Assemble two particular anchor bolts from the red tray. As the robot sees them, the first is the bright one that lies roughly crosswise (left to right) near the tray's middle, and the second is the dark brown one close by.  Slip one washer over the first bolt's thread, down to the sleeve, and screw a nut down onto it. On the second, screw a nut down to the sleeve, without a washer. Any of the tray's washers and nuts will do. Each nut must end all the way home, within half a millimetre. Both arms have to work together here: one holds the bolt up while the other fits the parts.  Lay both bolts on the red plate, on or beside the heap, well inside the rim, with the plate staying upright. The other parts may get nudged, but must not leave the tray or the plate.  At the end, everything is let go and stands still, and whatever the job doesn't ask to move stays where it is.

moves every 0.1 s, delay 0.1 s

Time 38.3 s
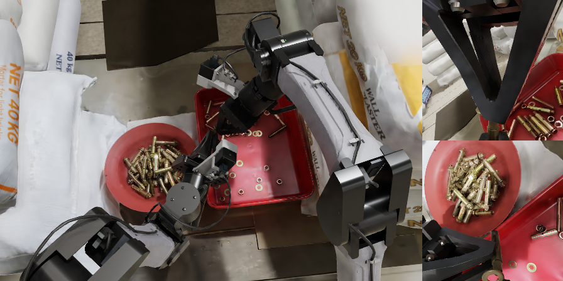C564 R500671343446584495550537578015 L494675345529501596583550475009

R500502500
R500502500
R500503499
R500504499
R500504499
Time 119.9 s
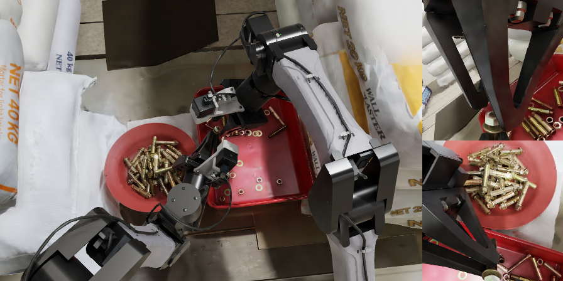C564 R498671346443581487461487591034 L495675345529501596583550475009

R501500499500500500466
R501500499500500500487
R500500500501500500490
R500501500488519497490
R500501500475539494490
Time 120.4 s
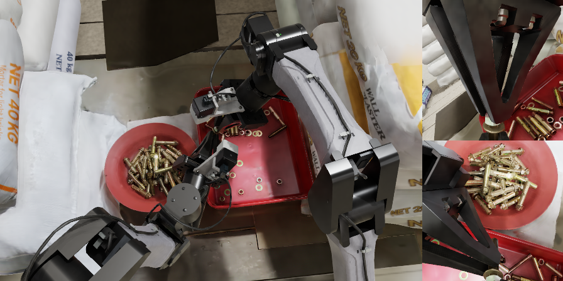C564 R498671346443581487463489592011 L495675345529501596583550475009

R500501500464555492490
R501501500459563491490
R501501500456567490490
R501501500455569490490
R500501500454570490490
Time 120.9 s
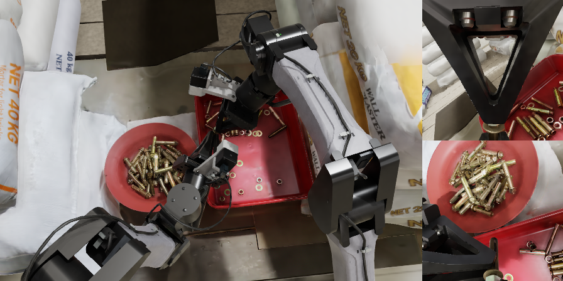C564 R499672345444582489519525595011 L495675345529501596583550475009

R500501500454570490490
R501501500453571490490
R501501500453571490490
R501502500453571490490
R500502500453570490490
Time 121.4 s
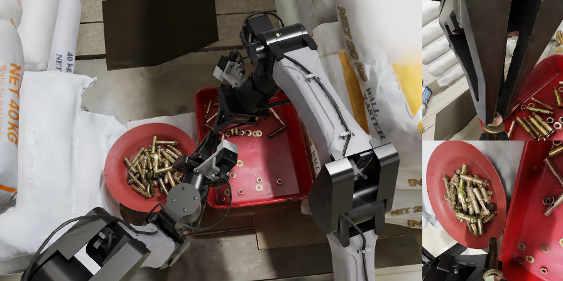C564 R498671343448585489584553515011 L495675345529501596583550475009

R500502499453570490490
R500502499453571490490
R500502499452571490490
R500502499452571490490
R500502499452571490490
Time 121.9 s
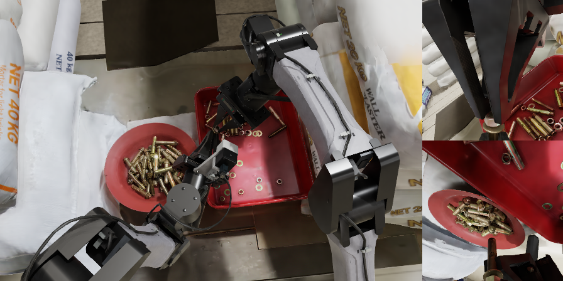C564 R497670342450586485561523424011 L495674345529500596583549475009

R500502499452571490490
R500503499465552492490
R500503499478532495490
R501503499488516497490 L500502500
R501503499494508498490
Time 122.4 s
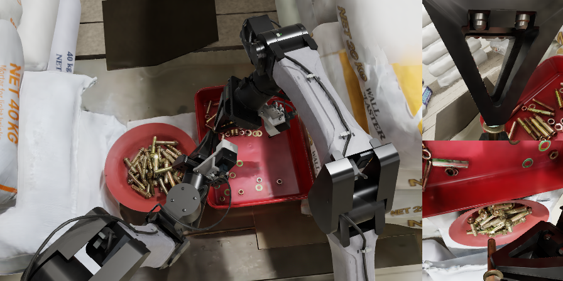C564 R496669343449584482502480402011 L495674345529500596583549475009

R501503499496504499490 L500502500
R501503499498503499490 L500502500
R501503499 L500502500
R501503499 L500502500
R501503499
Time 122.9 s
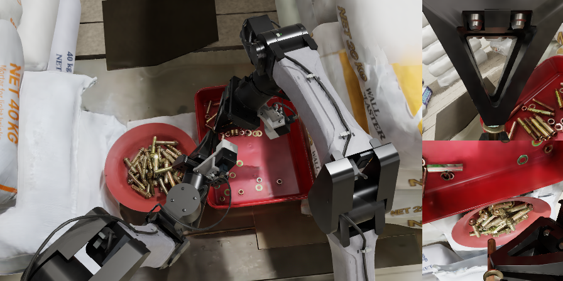C564 R495669343449584482496476403011 L495674345529500596583549475009

R501502499
hold
hold
L501498500
L501498500
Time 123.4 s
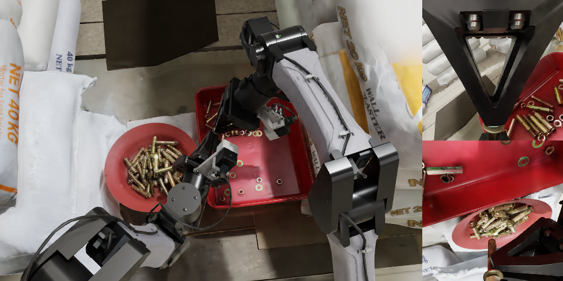C564 R495670343449584482495476403011 L495675345529502596583550474009

R501498499 L501497500
R501498499 L500497500
R501498499 L500497500
R501498499 L500497500
R501498499 L501497500
R501498499 L501498500
R501498499 L500498500
L500497500
L500498500
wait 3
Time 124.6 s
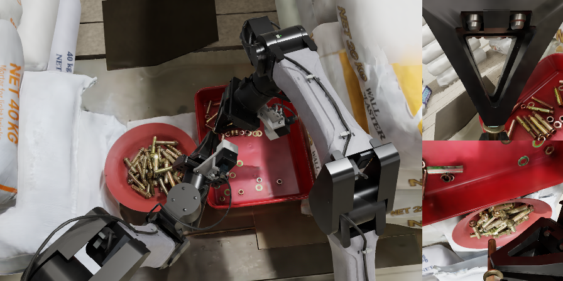C564 R495670343449584482495476403011 L495675345529501596583550475009

hold
R500500500499499500524
R500500500499499500524
R500500500512480502519
R500500499525461505500
R500501499535445507500
R500501500540437508500
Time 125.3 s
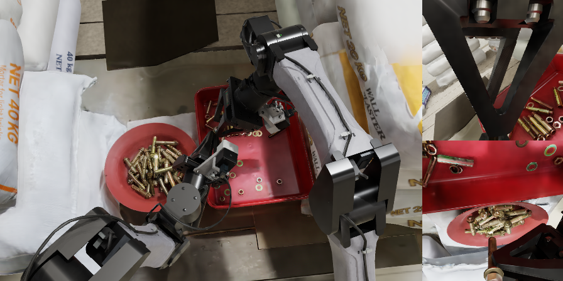C564 R496670343450585483516490402034 L495675345529501596583550474009

R500501500543433509500
R500501500544431509500
R500502500545430509500
R500502501546430510500
R500502502546429510500
